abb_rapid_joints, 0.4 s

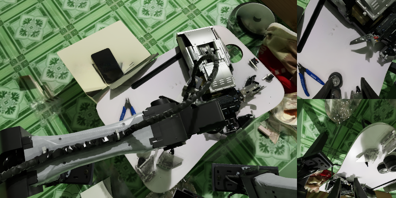R joints 110 83 63 -79 10 -47, -42 -100 123, 21 -8 -97, 37 93 0, 22. L joints -71 105 87 -56 -18 -44, 180 -68 140, 38 -16 -91, -41 -91 -1, 46. Camera 59 -3 728, 26 4 -97, 4 -100 -2
T_ROB_R: MoveAbsJ [110.2,82.8,62.6,-78.6,9.8,-47.5], vmax, fine, tool0;
T_ROB_R: g_MoveTo 21.8;
T_ROB_L: MoveAbsJ [-70.9,104.9,87.3,-56.1,-17.7,-44.3], vmax, fine, tool0;
T_ROB_L: g_MoveTo 46.1;

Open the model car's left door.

Stop;
